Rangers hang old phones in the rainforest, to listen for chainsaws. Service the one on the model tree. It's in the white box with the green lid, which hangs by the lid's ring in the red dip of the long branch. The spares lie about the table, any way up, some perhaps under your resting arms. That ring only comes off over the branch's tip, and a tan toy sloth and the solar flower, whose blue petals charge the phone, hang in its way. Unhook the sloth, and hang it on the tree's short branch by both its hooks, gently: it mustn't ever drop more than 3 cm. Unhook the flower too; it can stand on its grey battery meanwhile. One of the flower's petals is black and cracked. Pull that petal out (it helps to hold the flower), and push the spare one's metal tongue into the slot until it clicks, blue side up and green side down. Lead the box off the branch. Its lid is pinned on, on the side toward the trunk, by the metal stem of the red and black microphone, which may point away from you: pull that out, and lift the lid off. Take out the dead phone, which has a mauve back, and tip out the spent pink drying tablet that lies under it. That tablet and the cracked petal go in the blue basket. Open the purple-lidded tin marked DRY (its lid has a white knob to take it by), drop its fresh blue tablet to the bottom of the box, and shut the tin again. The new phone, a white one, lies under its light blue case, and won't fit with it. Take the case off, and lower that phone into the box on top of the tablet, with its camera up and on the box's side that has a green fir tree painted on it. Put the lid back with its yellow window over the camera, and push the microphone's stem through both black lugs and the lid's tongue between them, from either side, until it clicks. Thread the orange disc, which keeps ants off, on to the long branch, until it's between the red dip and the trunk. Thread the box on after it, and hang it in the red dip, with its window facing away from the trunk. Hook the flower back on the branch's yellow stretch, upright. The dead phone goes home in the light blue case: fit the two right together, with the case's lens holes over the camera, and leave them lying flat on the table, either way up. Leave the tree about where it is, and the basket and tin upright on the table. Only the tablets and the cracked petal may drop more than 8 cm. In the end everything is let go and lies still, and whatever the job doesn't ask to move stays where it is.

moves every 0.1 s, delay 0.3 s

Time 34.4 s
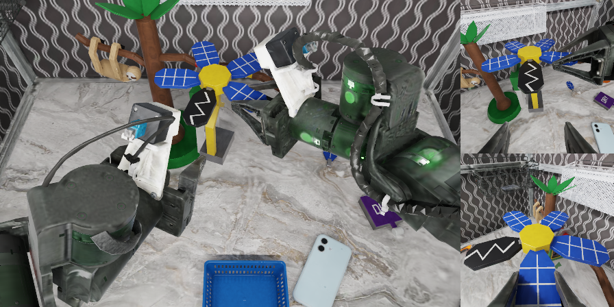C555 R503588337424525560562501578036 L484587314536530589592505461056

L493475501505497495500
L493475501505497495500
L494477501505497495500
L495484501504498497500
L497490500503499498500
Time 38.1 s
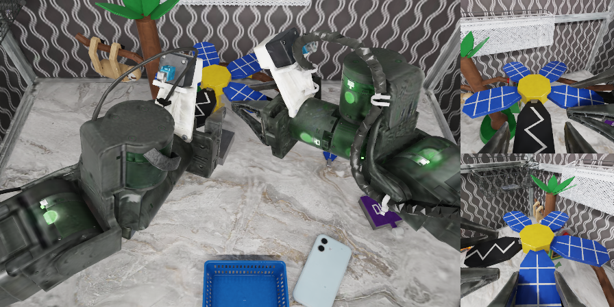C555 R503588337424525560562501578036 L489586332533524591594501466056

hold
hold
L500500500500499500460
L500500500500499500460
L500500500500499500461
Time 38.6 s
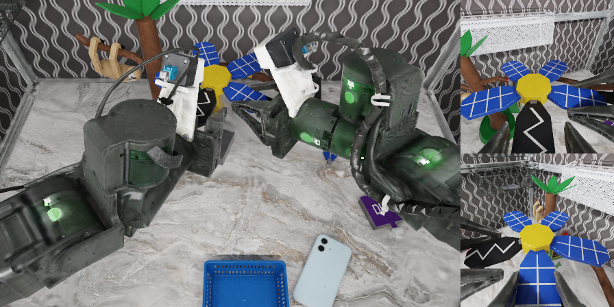C555 R503588337424525560562501578036 L490586333533525591594501466056

L501500499500500500464
L501501499500500500464
L502501499500500500464
L500500496
L498501493
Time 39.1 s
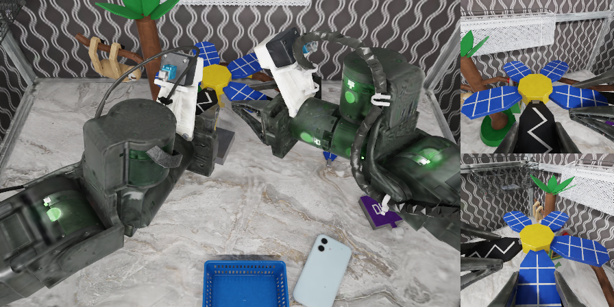C555 R503588337424525560562501578036 L489586333532525591594501467036

L494501487
L491501480
L488503470498500500490
R501502502 L486507462497501501490
R504504506500504499490 L493521460492502503490
R508507513499508498490 L501536460487503505490
R512508519499511498490 L509548459483505508490
R514506523500513499490 L510546465484507508490
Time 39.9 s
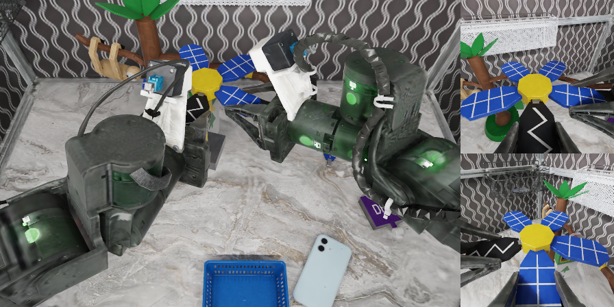C555 R500586332419523553555501584036 L486584327529523593595501470036

R508502517502508500490 L511553467482508510490
R500501508 L504554474482502511490
R496502503 L504559473480501512490
R496504501 L502551478483500511490
R508498490499500501490 L499547479484499510490
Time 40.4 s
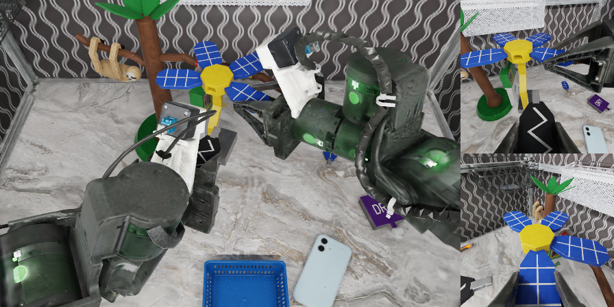C555 R503587336425525561563500578036 L491592315534535587593499464036

R520492480 L499543477484499509490
R530487471499502500490 L503546472483500509490
R527489472 L501538478486500508490
R527492469498501499490 L499538478486499509490
R527501470496501498490 L499539477485499509490
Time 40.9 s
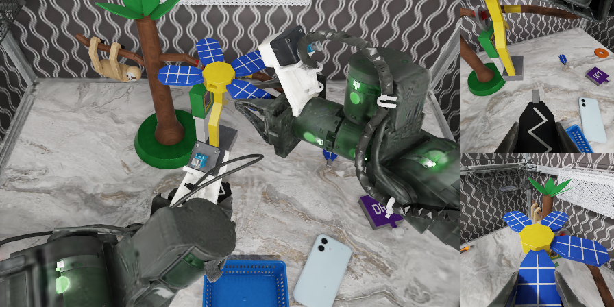C555 R505586336426524562564500577036 L495608307532553578592500461036

R532507469493502496490 L502544472483500510490
R525511473493501496490 L498537477486500509490
R525509472493500496490 L497537477485500509490
R526509471493500496490 L497537476485499509490
R531509469493501496490 L500543471483500511490
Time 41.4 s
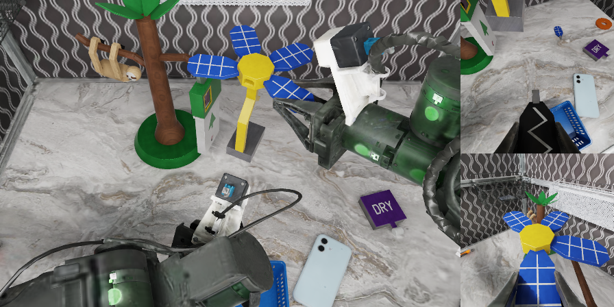C555 R517576327428519567568498573036 L500621299530568567591500459036

R524508473494500496490 L497537476486500510490
R526509477494502497490 L496538479487500510490
R530512482494504497490 L496540482487500509490
R537512484494506496490 L498548481486500510490
R529511485495504497490 L496542484489500509490
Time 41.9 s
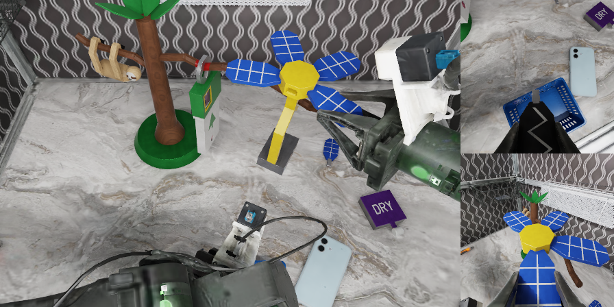C555 R529572319432519571572499569036 L504633291526580554591499457036

R526517492495504497490 L495539489492500508490
R525523501494506497490 L493537494494500507490
R531528510494509497490 L493541498494499507490
R521529507493506497490 L490536498495499508490
R518530511494506498490 L489530498496500507490
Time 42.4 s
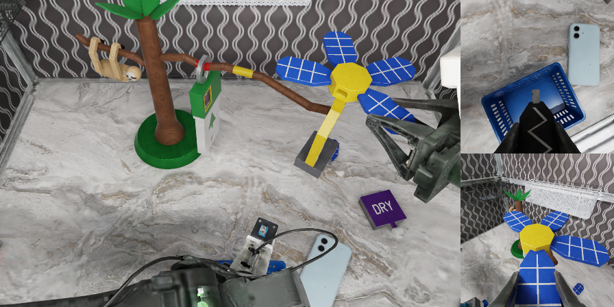C555 R543571317442519579580499559036 L508644287524587544590497457036

R518528515496507499490 L487525500497499506490
R524531522497510499490 L486526501497499507490
R519524518498508499490 L484525501498499508490
R520521521499509499490 L483522499498499508490
R522520523500510499490 L481517498498500508490
